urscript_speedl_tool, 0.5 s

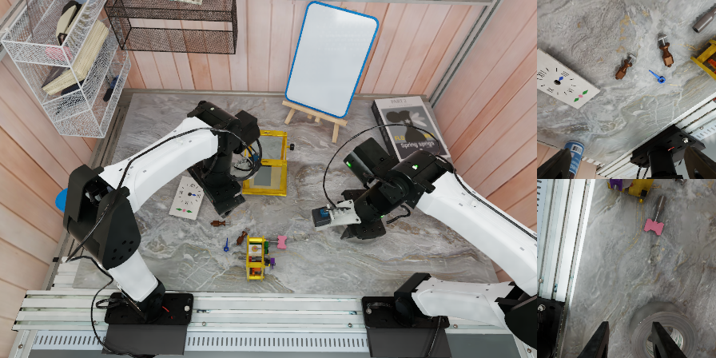R 180 659 292, -32 95 -1, -22 -6 97, 32. L -111 671 371, -15 99 -6, 59 4 -81, 92. Camera 839, 2 84 54, 100 -2 0

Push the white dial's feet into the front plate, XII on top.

speedl(in_tool([0.239, -0.073, 0.104, 0.10, 0.46, 0.20]), a=5) # right
rq_move(166) # right
speedl(in_tool([0.026, -0.224, 0.140, -0.15, 0.10, -1.03]), a=5) # left
rq_move(0) # left
